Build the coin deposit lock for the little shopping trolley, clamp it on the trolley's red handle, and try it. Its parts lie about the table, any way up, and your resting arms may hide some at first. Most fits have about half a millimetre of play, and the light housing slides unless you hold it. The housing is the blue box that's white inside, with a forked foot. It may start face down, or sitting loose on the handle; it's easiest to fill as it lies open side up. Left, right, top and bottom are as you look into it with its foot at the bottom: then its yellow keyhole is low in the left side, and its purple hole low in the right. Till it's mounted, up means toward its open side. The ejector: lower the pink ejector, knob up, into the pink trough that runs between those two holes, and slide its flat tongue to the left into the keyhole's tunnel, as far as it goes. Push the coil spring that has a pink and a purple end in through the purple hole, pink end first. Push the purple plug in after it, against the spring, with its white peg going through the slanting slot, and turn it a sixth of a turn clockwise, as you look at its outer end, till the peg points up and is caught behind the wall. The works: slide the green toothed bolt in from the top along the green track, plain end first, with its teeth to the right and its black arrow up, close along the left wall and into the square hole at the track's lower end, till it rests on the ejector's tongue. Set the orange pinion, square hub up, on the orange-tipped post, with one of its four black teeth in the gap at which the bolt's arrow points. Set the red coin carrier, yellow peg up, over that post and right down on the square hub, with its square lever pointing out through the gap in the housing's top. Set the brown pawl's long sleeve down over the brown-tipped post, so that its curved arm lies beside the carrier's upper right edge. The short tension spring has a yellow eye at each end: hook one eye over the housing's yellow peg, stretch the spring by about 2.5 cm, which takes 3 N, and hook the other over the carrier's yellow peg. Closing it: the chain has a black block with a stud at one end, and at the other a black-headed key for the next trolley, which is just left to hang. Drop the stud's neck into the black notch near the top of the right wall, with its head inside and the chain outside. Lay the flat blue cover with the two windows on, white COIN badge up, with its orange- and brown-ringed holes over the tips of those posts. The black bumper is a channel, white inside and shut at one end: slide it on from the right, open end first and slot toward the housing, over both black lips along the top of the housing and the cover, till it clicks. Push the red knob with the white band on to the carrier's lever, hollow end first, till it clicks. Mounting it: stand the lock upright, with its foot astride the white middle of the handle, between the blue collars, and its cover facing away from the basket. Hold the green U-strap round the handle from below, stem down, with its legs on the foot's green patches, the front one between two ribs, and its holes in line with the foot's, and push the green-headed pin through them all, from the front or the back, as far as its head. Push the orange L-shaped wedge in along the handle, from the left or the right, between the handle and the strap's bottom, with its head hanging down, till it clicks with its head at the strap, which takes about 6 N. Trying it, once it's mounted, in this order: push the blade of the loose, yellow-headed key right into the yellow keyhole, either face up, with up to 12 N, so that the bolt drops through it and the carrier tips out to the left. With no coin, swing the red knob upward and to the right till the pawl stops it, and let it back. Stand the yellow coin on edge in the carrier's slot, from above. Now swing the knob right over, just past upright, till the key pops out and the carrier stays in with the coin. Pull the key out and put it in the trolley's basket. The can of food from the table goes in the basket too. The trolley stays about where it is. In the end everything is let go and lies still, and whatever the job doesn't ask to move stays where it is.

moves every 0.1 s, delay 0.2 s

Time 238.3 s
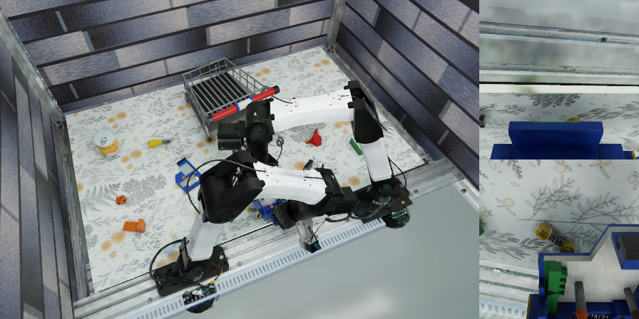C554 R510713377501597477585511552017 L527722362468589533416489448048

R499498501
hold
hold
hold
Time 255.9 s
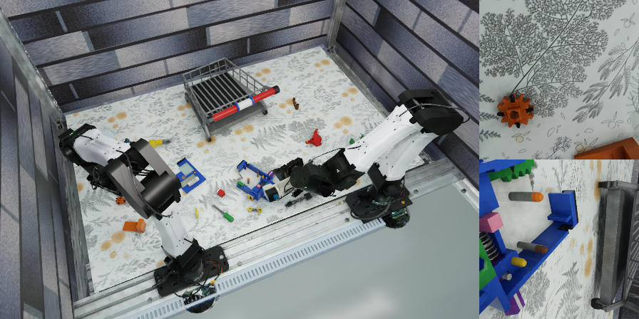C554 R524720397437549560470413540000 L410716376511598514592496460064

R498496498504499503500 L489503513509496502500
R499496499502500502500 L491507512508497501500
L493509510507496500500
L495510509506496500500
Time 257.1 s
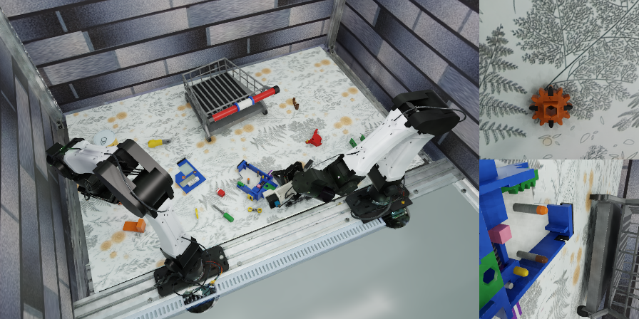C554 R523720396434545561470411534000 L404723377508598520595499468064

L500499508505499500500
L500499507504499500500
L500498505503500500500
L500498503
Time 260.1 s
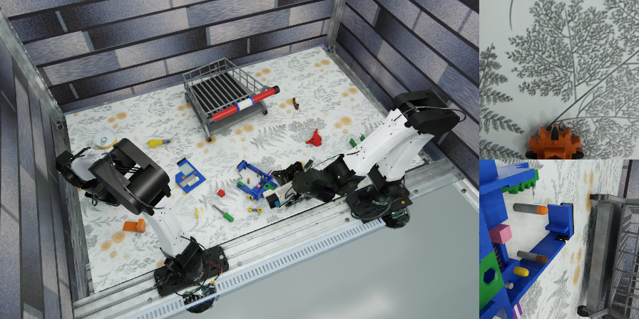C554 R523720396434545561470411534000 L405733380508596526596500470035

L501507503
L501507502
L501506502
L500503501
hold
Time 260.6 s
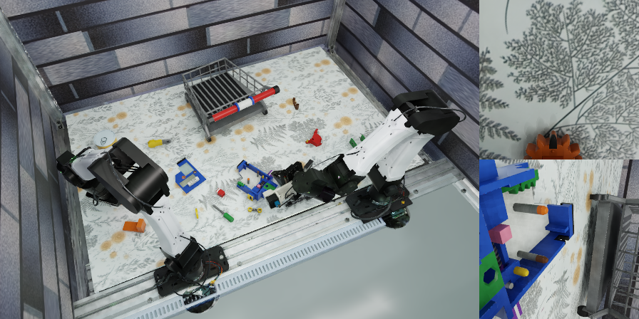C554 R523720396434545561470411534000 L406734380509596525595499470035

hold
hold
hold
L500500499500500500472
L500500499500500500472
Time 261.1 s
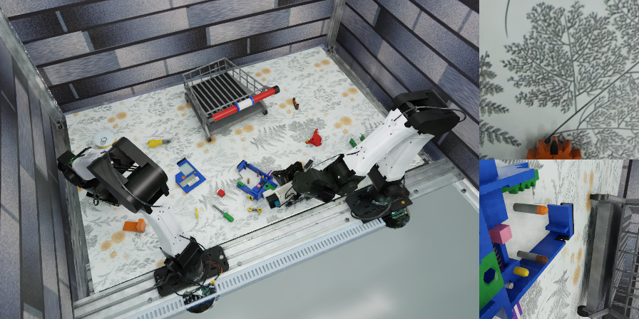C554 R523720396434545561470411534000 L405734381509596525595499470035

L500500499500500500486
hold
hold
hold
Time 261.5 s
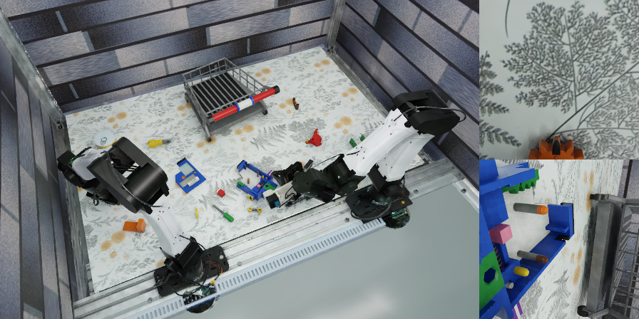C554 R523720396434545561470411534000 L405734381509596525595499470010

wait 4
L503483501
L506465502499501500500
L518464509499503501500
L529467517500504502500
L539477519499504501500
L543486516498503500500
L543491513497502500500
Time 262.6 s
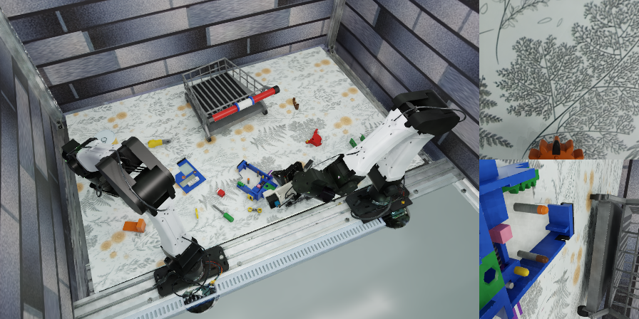C554 R523720396434545561470411534000 L413726386509597524593500464010

L542491512498501501500
L541489512499501501500
L540488512500500501500
L539489512500500502500
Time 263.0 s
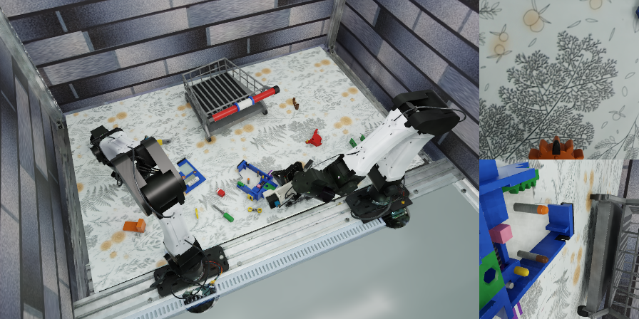C554 R523720396434545561470411534000 L427726391511597520591498458010

L540489511500500502500
L541489510501500502500
L540489509501500502500
L540489508501500501500
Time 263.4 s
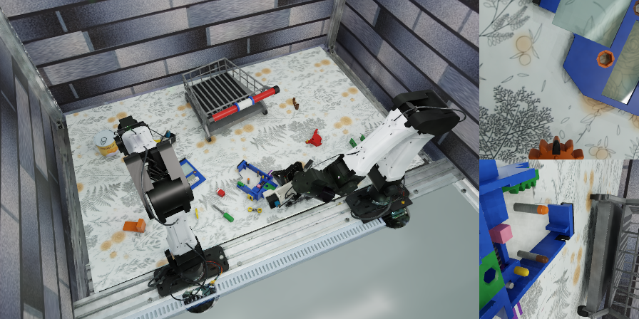C554 R523720396434545561470411534000 L442724395512598518589498454010

L540489507501500501500
L540490506502500501500
L540490505502499501500
L541490504502499501500
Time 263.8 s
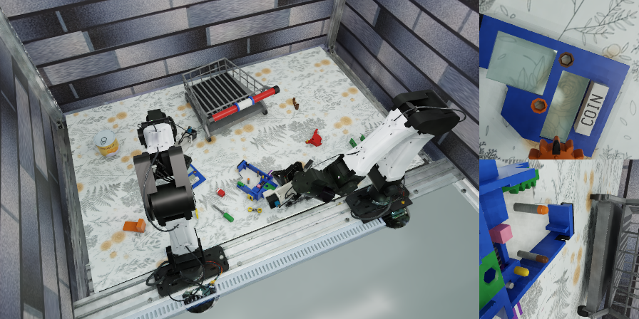C554 R523720396434545561470411534000 L456723397512598517586498449010

L540489505503499501500
L540489504503500501500
L540488504504499501500
L540487505504499500500
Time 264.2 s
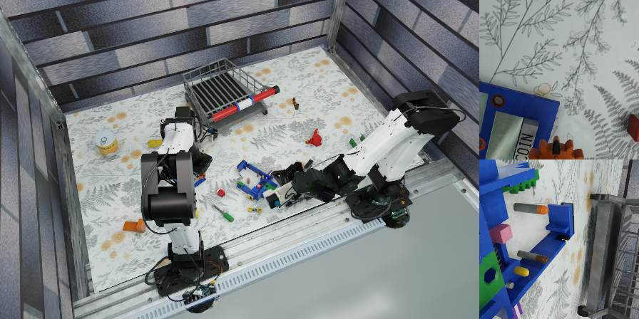C554 R523720396434545561470411534000 L471722397513598515583498445010

L541486505505499500500
L541484506506499499500
L542483508507500499500
L541482509508500498500
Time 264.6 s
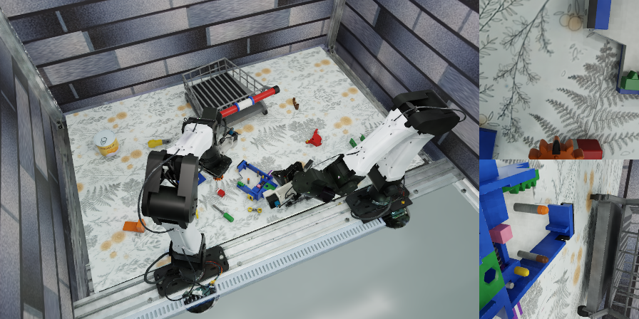C554 R523720396434545561470411534000 L485722395513598513581497441010

L538483509507499498500
L533485509506498498500
L528487509506498498500
L522489509505498499500
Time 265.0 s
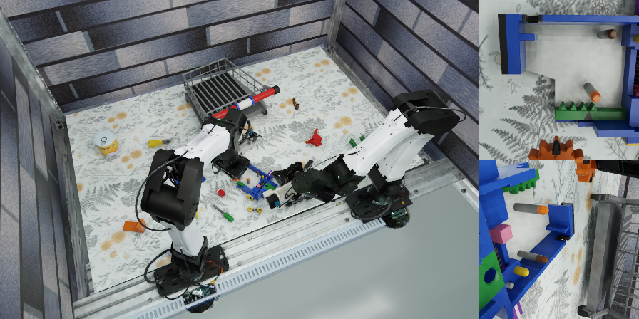C554 R523720396434545561470411534000 L497720394515598515578498438010

L515494509505498499500
L511498511505498499500
L508500511505498499500
L507502510505499499500
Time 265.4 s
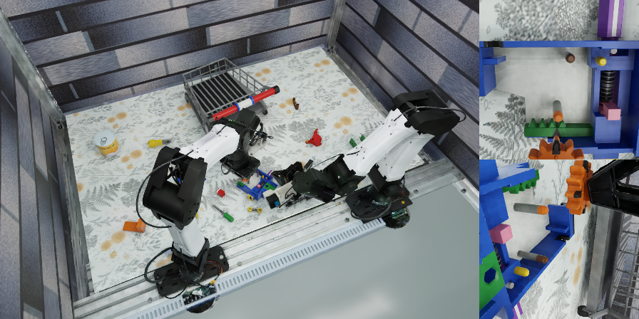C554 R523720396434545561470411534000 L502720393515598516578498438010

L506504508504499499500
L505506506503499500500
L505506506503499500500
L505503506503500500500
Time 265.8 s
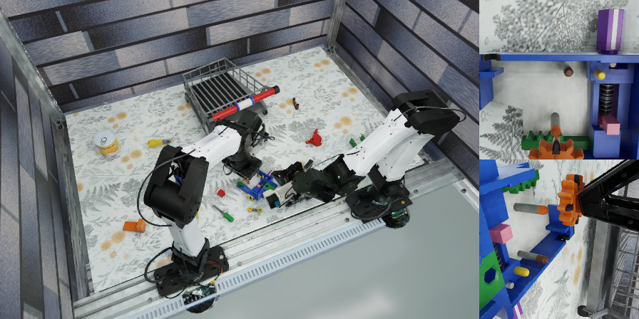C554 R523720396434545561470411534000 L504722394516597517579498438010

L504500506503500500500
L503498507503499500500
L502497506503499500500
L502497506503499500500
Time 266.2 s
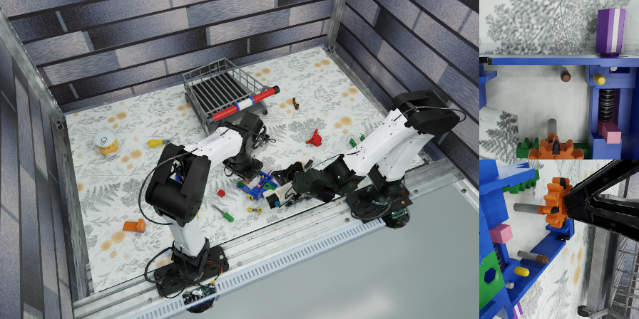C554 R523720396434545561470411534000 L504723394516597517579498438010

L502497506503500500500
L502497505503500499500
L502497504
L501498503
